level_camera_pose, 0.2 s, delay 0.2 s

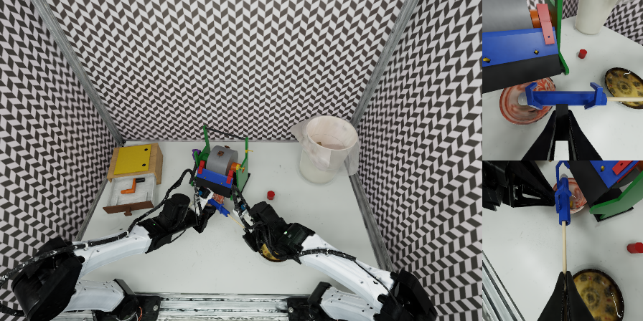R 11 759 318, -47 77 43, 67 -1 74, 2. L -119 777 398, 58 57 58, 74 -8 -67, 16. Camera 887, -1 78 63, 100 1 0
R503690329453577543567499574002 L470694350558557558574492433016

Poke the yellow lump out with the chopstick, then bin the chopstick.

R512689321453577543567499574000 L470694350558557558574492433000
